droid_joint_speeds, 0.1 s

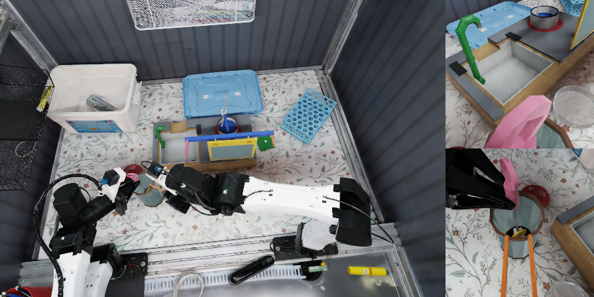R joints 71 85 70 -26 9 7, 169 94 218, 39 65 -65, 86 -51 1, 30. L joints 7 29 20 -22 48 27, 217 207 169, 66 -66 -35, -72 -70 -4, 14. Camera -91 -49 923, 46 -3 -89, -10 -99 -2

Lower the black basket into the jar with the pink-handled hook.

[0.00, 0.00, 0.00, 0.00, 0.00, 0.00, 0.67, -0.01, 0.06, 0.08, -0.13, -0.09, 0.13, 1.00]
